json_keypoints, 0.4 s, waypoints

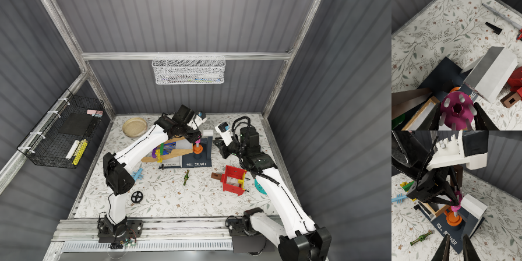R 306 -149 287, 65 63 -42, 70 -72 0, 16. L 386 -63 230, 39 -48 -79, -77 -64 1, 38. Camera -119 -55 894, 63 0 -78, -1 -100 -1
{"right": {"points": [228.1, -225.0, 337.6, 293.7, -136.3, 287.1, 318.5, -161.8, 287.0]}, "left": {"points": [339.8, -5.2, 324.5, 364.1, -81.2, 230.3, 408.7, -44.1, 229.8]}}

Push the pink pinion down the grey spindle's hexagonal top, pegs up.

{"right": {"points": [228.3, -225.0, 337.8, 294.1, -136.5, 287.3, 318.6, -161.8, 287.3]}, "left": {"points": [339.0, -3.6, 323.8, 376.9, -68.1, 229.5, 392.3, -55.4, 229.1]}}
